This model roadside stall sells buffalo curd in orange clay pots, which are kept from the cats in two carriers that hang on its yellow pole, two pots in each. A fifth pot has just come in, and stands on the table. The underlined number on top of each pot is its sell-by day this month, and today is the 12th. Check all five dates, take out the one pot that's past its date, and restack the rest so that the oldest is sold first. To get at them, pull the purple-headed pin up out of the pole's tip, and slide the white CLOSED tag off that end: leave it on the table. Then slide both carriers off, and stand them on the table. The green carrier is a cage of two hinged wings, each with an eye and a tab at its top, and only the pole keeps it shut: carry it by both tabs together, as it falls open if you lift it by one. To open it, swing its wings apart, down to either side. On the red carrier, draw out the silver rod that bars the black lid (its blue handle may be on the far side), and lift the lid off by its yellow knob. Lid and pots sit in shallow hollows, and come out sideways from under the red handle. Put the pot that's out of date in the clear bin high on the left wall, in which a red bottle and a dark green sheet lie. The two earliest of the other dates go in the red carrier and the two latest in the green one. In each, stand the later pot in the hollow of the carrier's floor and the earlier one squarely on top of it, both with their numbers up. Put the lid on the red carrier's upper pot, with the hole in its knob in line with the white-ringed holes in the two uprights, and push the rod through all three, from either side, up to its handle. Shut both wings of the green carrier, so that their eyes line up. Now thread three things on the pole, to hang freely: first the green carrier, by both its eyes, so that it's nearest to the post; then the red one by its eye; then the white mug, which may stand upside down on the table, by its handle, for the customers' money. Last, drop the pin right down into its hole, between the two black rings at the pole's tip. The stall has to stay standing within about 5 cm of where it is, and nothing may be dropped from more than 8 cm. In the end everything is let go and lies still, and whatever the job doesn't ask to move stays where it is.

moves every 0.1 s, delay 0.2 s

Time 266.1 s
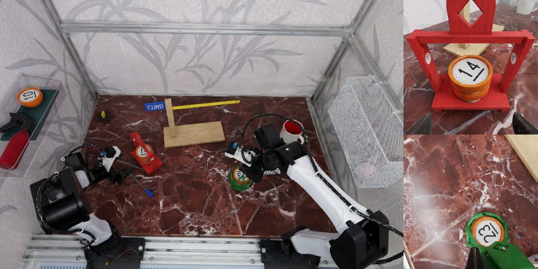C555 R534697344457588522541497591000 L427718364570534563567500425082

R499502502496497502500
R498502499496497502500
R498502495496498502500
R498502493496498502500
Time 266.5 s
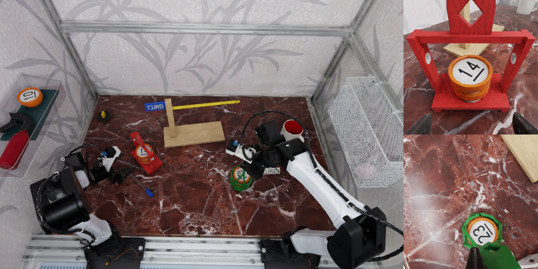C555 R534697347457588522541497591000 L427718364570534563567500425082

R498502493496498502500
R498502493496498502500
R498502493496498502500
R498502495497498502500
R499502496
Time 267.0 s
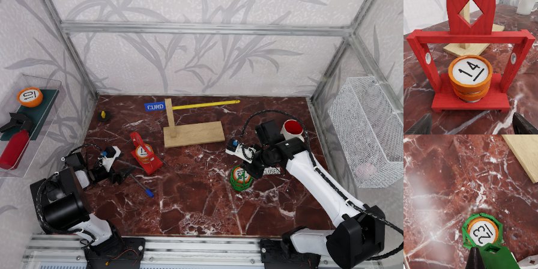C555 R534697346456588520540499592000 L427718364570534563567500425082

R499501498
R500502498
R500502499
hold
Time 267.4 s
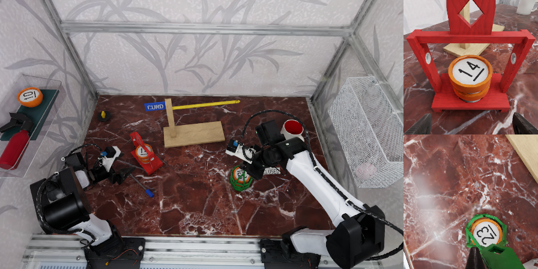C555 R534697345455587518539501592000 L427718364570534563567500425082

hold
R503493495
R506485490
R510469481501502500540
R512455476503504501540
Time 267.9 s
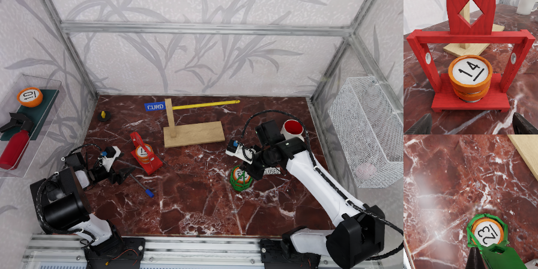C555 R534697344455588517539502592000 L427718364570534563567500425082

R510461480507510503526
R507478487508517504500
R505496495508522503500
R502506501508525503500
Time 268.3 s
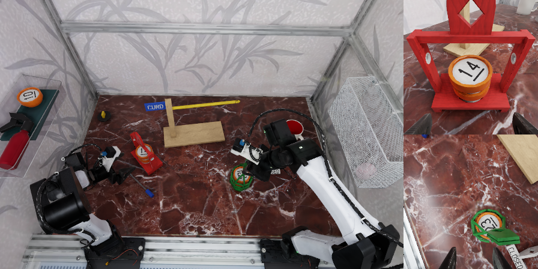C555 R536684338453584526544497590039 L427718364570534563567500425082

R501504509511527504500
R501499513514529506500
R502495516515530507500
R502493517516531508500
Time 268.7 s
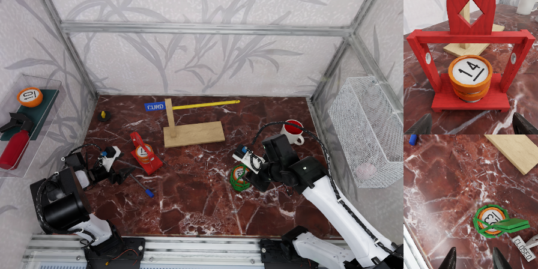C555 R536688335458582538560494580039 L427718364570534563567500425082

R502493518516532508500
R503493517517532509500
R505491517517533509500
R506490517518533510500
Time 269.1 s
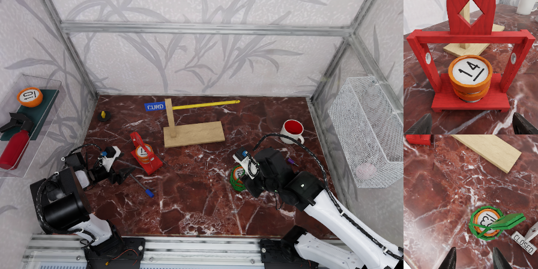C555 R535690336465576555576488564039 L427718364570534563567500425082

R507488517518534510500
R508489517519534511500
R508489516519534511500
R509491515518534511500
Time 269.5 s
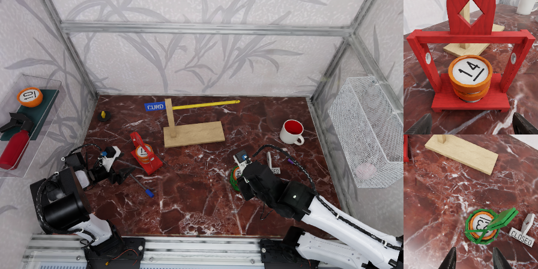C555 R534690337477568570589485543039 L427718364570534563567500425082

R509491513519533510500
R509490512519533511500
R510490510520533511500
R510489509520532511500
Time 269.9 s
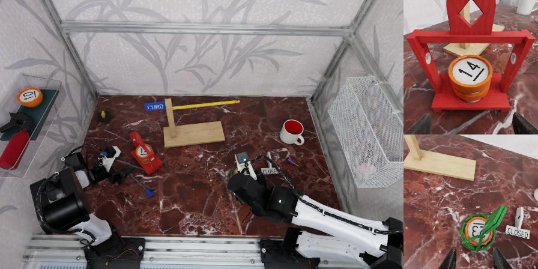C555 R533692339494558581597485518039 L427718364570534563567500425082

R510485508521531511500
R509481507522530511500
R510481506521527510500
R510482504520524508500
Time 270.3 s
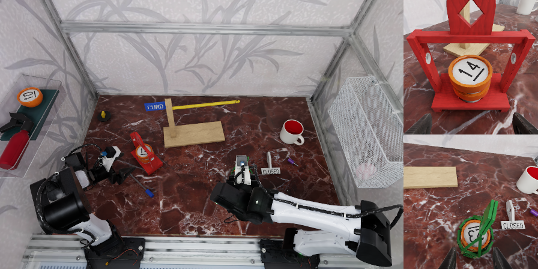C555 R534694340514550586599489490039 L427718364570534563567500425082

R511482502517516506500
R509482502514510504500
R509482501512505502500
R505482502511502501500
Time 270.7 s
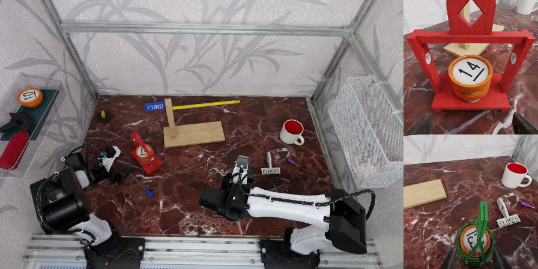C555 R535694341527544586596497471039 L427718364570534563567500425082

R503483502510501500500
R502483502509501499500
R502485502508500499500
R501488502507500499500
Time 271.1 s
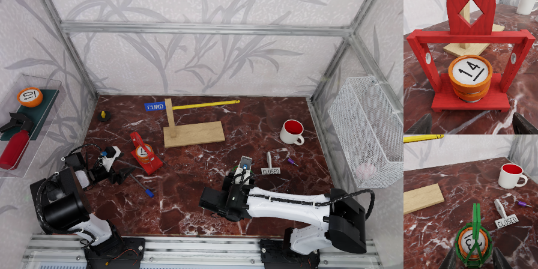C555 R536693341529541587595499469039 L427718364570534563567500425082

R501492502505500499500
R501495501
R501498500
hold
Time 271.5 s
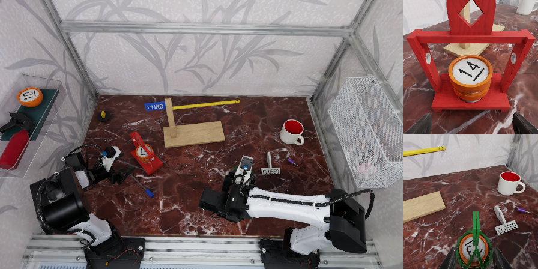C555 R536690341529535589595500469039 L427718364570534563567500425082

hold
hold
R502503507
R505506514
R507509521
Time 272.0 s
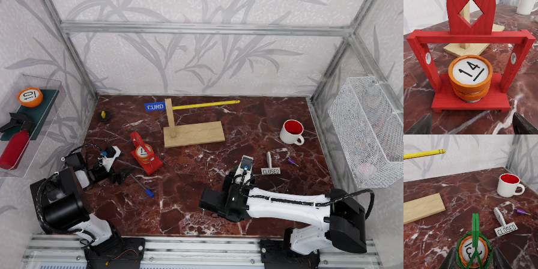C555 R536689342529534589595500469039 L427718364570534563567500425082

R508512524
R503512523498498499500
R497510516498497500500
R494510514497496501500
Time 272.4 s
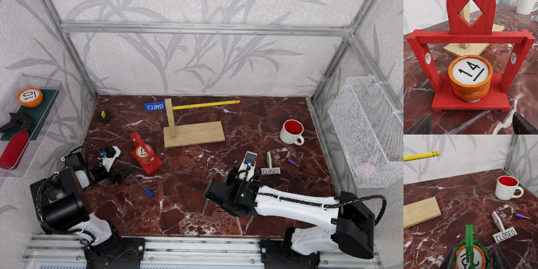C555 R541691347531533589594499467039 L427718364570534563567500425082

R495511512497496502500
R498512512497497502500
R498511510497497502500
R496512509498497502500
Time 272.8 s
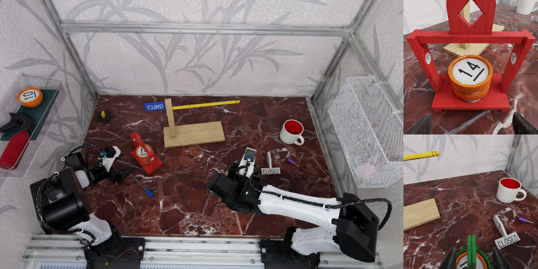C555 R541692351531533589595498468039 L427718364570534563567500425082

R496513508498497502500
R497515507498498502500
R497513507498498503500
R496512505498498503500
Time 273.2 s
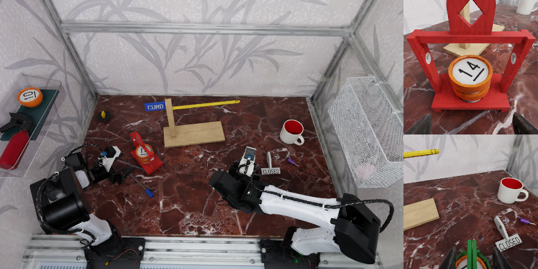C555 R541694353530533589595498469039 L427718364570534563567500425082

R496511504497498502500
R496510503497498501500
R496510503497498501500
R496510503497498501500
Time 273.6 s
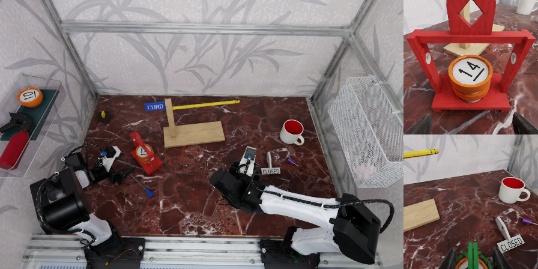C555 R541694353530533590595499469039 L427718364570534563567500425082

R497509502497498501500
R498508501
R499505501
R499502500
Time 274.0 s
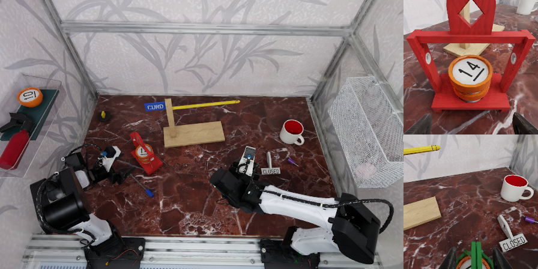C555 R540696354528535589595500470039 L427718364570534563567500425082

hold
hold
hold
R501499500500500500460 L494497508501497500460
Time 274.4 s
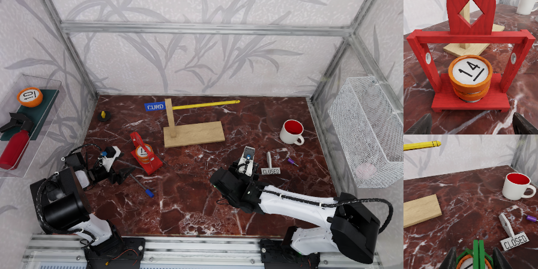C555 R540697354527536589596500471039 L427718364570534563567500425082

R501499500500500500460 L488494515501493500460
R501499500500500500482 L480490526500489500472
R500499500501501500491 L473487534500485500492
R500499500501501500491 L473487534500485500500
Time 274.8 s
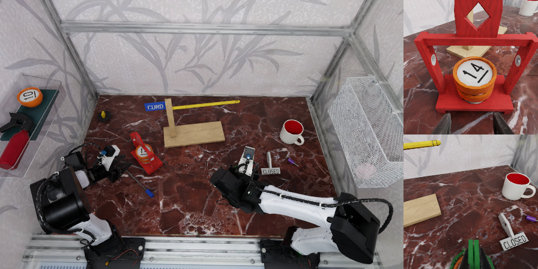C555 R540697354527536589596499471009 L425717367567534566570501428039

R500499500501500500491 L471490535500484500500
L470493537500483500500
L468495540500482500500
R500492500 L467498542501482501500
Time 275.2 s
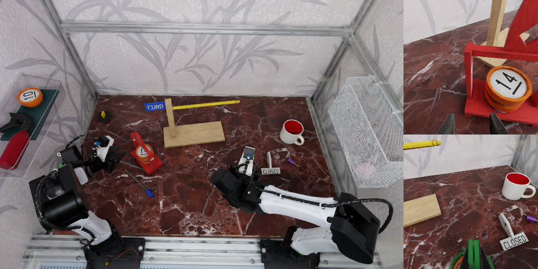C555 R540697354527536589596499471009 L417714377557534575579500439036

R500485500 L467500543502481501500
R501479500 L468502543502482501500
R501471508 L468502542502481501500
R502464516502498501491 L467500543503481502500
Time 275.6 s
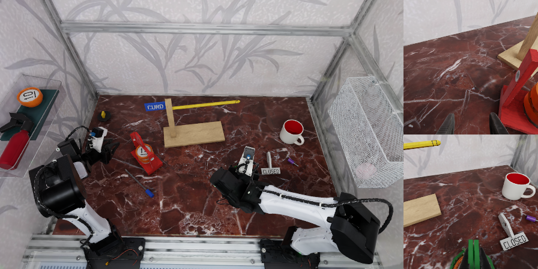C555 R540697354528537589596498471009 L407716388544535583588498453036

R502457523503497503491 L467500543503480502500
R501456532505496504491 L467501542503480502500
R497458538507494505491 L466501542503480502500
R494461543508492506491 L466501541503480502500
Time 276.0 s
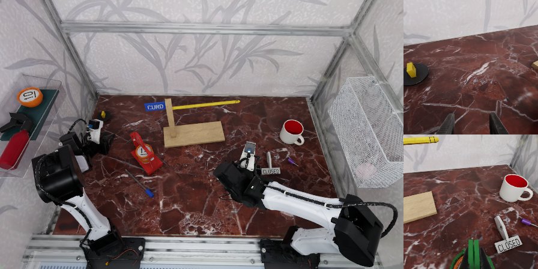C555 R543694358528541587596493473009 L398719400529535589595498469036

R492462545509491506491 L466501541503480501500
R490461547509490507491 L467502540503480501500
R488461547510489507491 L468502538503481501500
R487458550510488507491 L470502535503482501500
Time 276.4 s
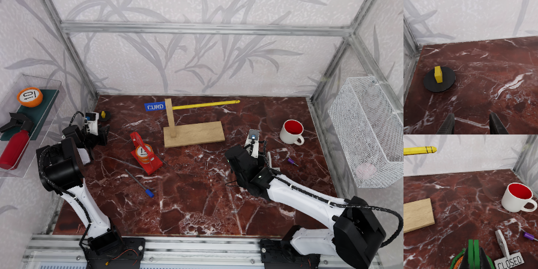C555 R547692369525543587597492477009 L389721413513535593599499486036

R487455553511488508491 L472501532503483501500
R487454549512489508491 L478500526503485501500
R487453550513488508491 L486499517502489501500
R487452551514488507491 L493499509502493501500
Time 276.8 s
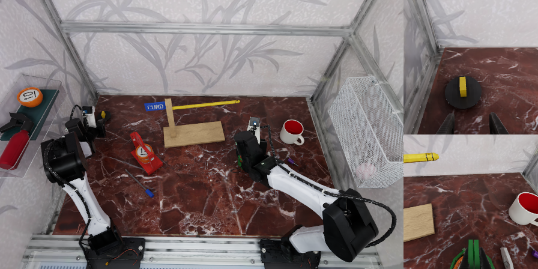C555 R548692381518546587598492484009 L381723422499535594600500501036

R488452549514489507491 L497498505502496501500
R489449551515489507491 L499498504502497501500
R489447552515488507491 L500498504
R489446549515489507491 L500498504
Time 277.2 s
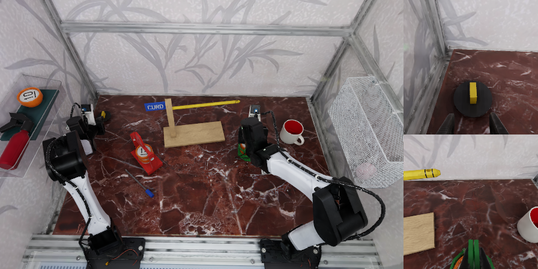C555 R549692393511548587599493491009 L379723424495535594600500505036

R490445551516488507491 L501498504
R490444551516488507491 L500498503
R490445548516488506491 L499497502
R487449544516489506491 L499497502
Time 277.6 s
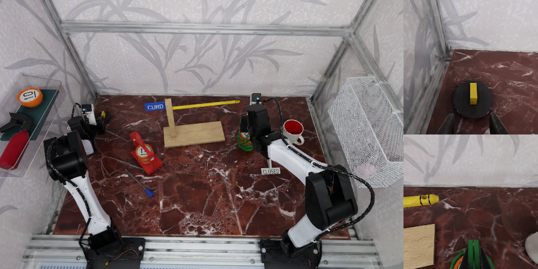C555 R550690405504549587600496498009 L379724424494534594600500507036

R483453537515490505491 L499497501
R480455532515491505491
R483455525515492505491
R484455518515494505491
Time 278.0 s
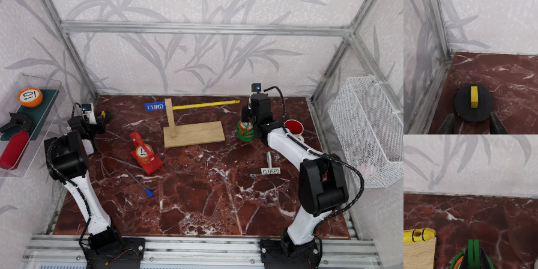C555 R548689415498548587600497504009 L379723425493533594600501507036

R484455514515496505491
R484455514516497505491
R484456514516497505491
R483456514516497505491
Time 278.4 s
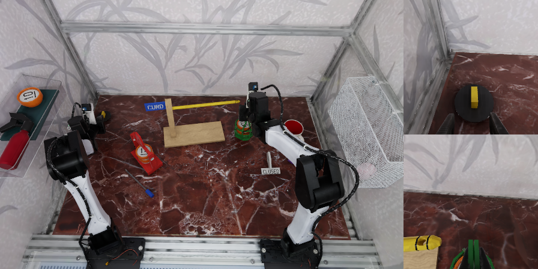C555 R547691416496550587600497506009 L379723425493533594600501507036

R481455513517498505491
R481455513517498506491
R484453514517498506491
R488452514517499506491
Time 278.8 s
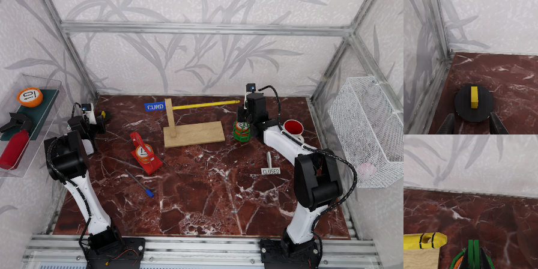C555 R544693416495550586600497508009 L379723425493533594600501507036

R491452515517499506491
R491452515517499506491
R491452515517499506491
R491452514517499506491
R491454514516499506491
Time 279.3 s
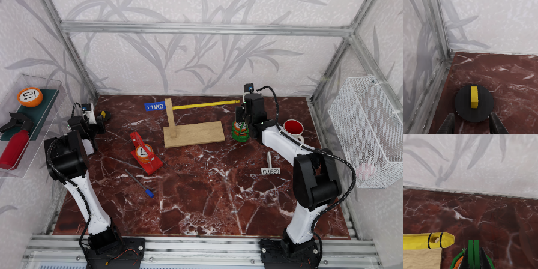C555 R544692416495549587600497508009 L379723425493533594600501507036

R492459512514499505491
R494468508511499504491
R497479505508500503491
R499488502505500502491
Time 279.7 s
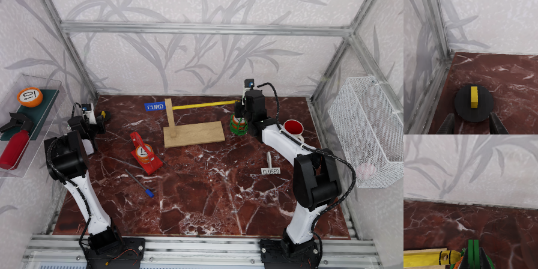C555 R542684419493540591600499508009 L379723425493533594600501507036

R500493500
R500496499
R500498498
R501499498
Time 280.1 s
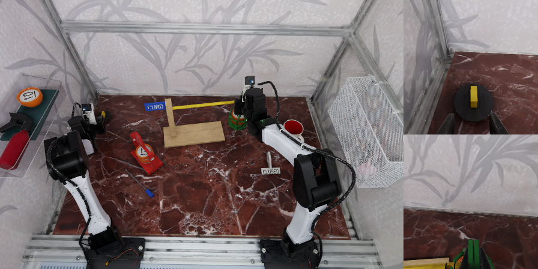C555 R541681420492536593600500508009 L379723425493533594600501507036

R501500498
R501500498
R501500498
R501500498
R501500498
R501500498
R501500498
R501498499
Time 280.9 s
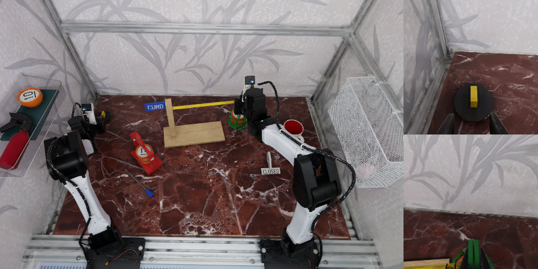C555 R541682420492537593600500508009 L379723425493533594600501507036

R500497499
R500498500
hold
hold
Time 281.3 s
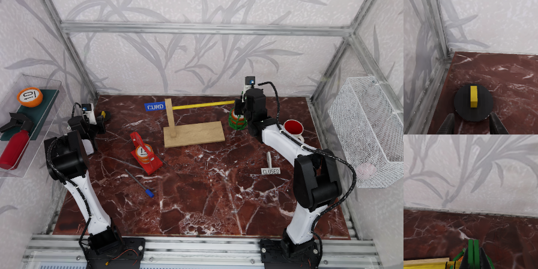C555 R541681420492536593600500508009 L379723425493533594600501507036

hold
R496500500499499500491
R492500499
R492500499
R491500499500498500491
R491499500
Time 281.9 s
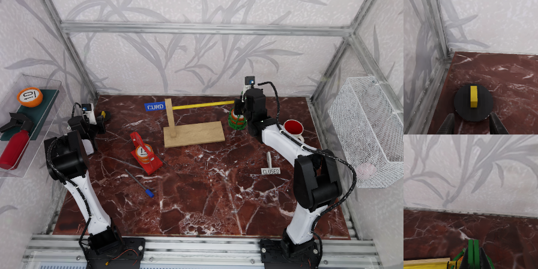C555 R540681419491536593600500509009 L379723425493533594600501507036

R493499500500498500491
R491499500
R490499500
R489498500500498500491
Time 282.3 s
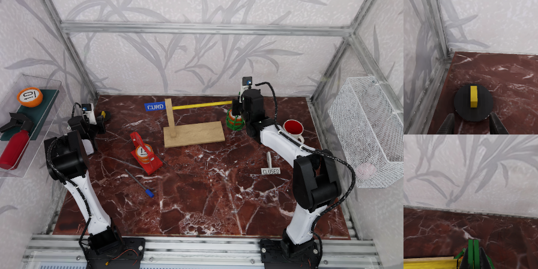C555 R538681419490536593599500510009 L379723425493533594600501507036

R489498500
R489499501500497500491
R489498501500497501491
R489498501500497501491
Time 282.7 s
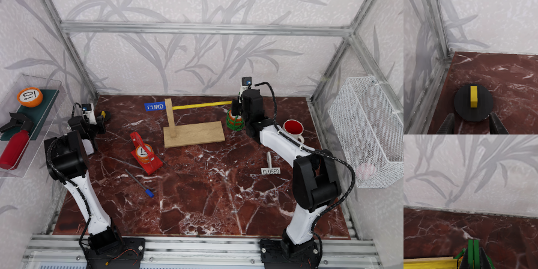C555 R538681419491536593600500509009 L379723425493533594600501507036

R489498501500497501491
R489498501500497501491
R490498501500497501491
R490498501500497501491
R491498501500497501491
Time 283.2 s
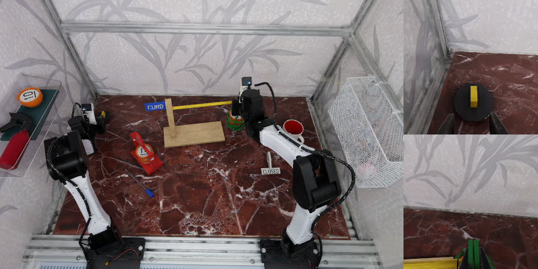C555 R538681419492536593600499509009 L379723425493533594600501507036

R491498501500497501491
R491498501501497501491
R492498501501497501491
R493498501501497501491
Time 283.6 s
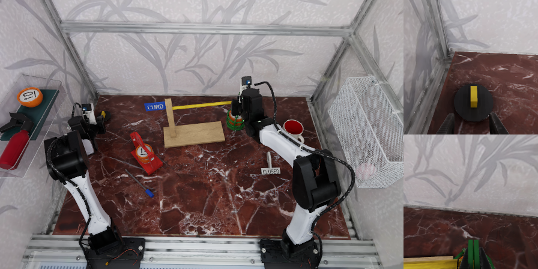C555 R538681419492537592600499509009 L379723425493533594600501507036

R499498502
R508499504
R511500505501504500491
R511500504501504499491
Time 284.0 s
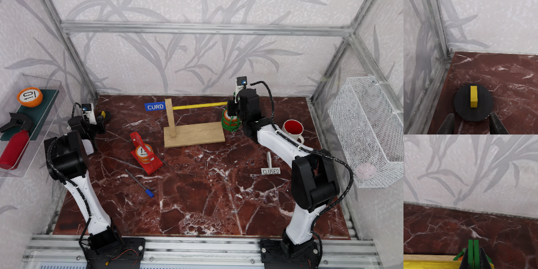C555 R533681418486537592599501515009 L379723425493533594600501507036

R511500504501504499491
R499500502501503500491
R486500499
R473500497
R462499495
R465498495
R465498493
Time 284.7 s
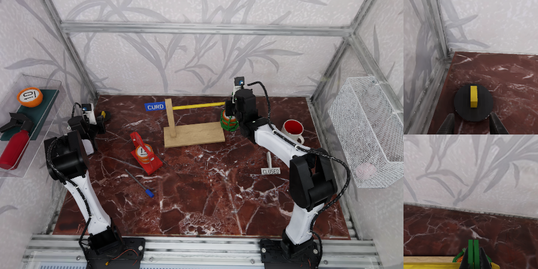C555 R528681418488537592599499514009 L379723425493533594600501507036

R467499493500503501491
R477500496500505500491
R471499494499504500491
R467499493499503500491
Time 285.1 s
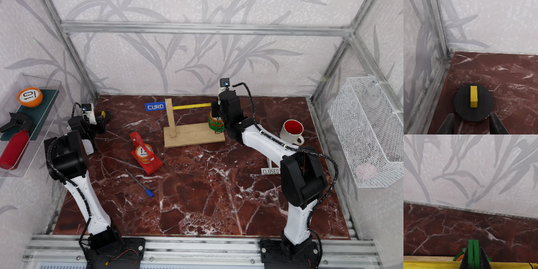C555 R515681416485536592599500516009 L379723425493533594600501507036

R474499494499504500491
R470499493500503500491
R468498492499503500491
R475499494499504500491
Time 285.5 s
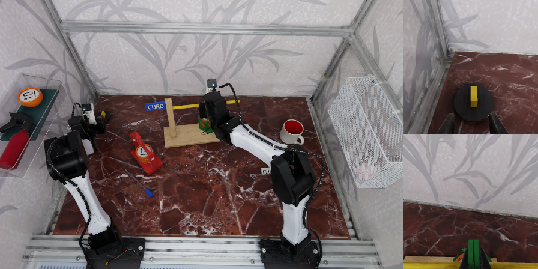C555 R504681415485536592599500516009 L379723425493533594600501507036

R474499493499504500491
R477498493500504500491
R480499494500505500491
R485499495500504500491
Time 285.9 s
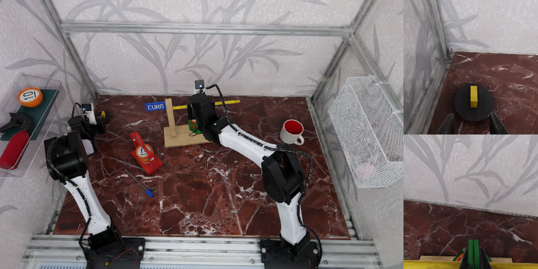C555 R493681413485537592599500517009 L379723425493533594600501507036

R489498496500504500491
R492499497499504499491
R494499497499505499491
R495499497500504499491
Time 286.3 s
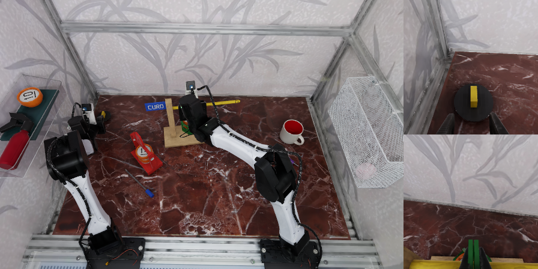C555 R487681412484536592599500517009 L379723425493533594600501507036

R495498497500504500491
R498498497500504499491
R499501498500504499491
R500504498500504499491
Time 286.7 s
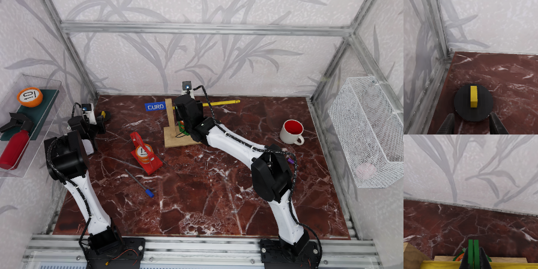C555 R484681412485537592599500516009 L379723425493533594600501507036

R500505498500504499491
R501505498500504499491
R502505499500504499491
R503505499500504499491
